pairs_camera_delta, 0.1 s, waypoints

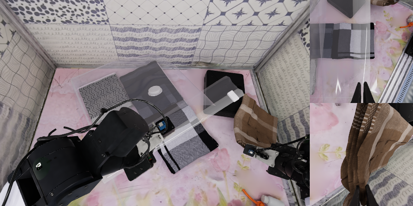R 410 179 605, 15 -2 99, 28 -96 -6, 9. L -12 118 439, 48 12 87, 50 78 -39, 3. Camera 766, 0 -44 -90

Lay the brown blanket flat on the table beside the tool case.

R: position x=-20 y=+94 z=+32 rotation rx=+0.1 ry=-0.3 rz=-1.9 grip=-9 | L: position x=+0 y=+0 z=+0 rotation rx=+0.3 ry=-0.4 rz=-0.2 grip=-3
